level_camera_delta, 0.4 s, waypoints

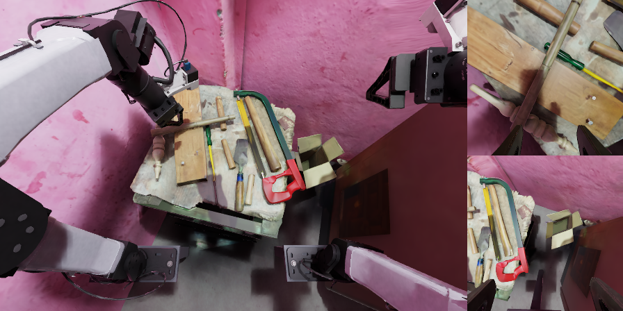R 279 245 222, -3 88 47, 100 2 3, 92. L -156 419 301, 20 96 17, 63 0 -77, 54. Camera 561, 1 91 40, 100 -1 0

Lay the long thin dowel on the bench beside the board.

L516559538497551501489
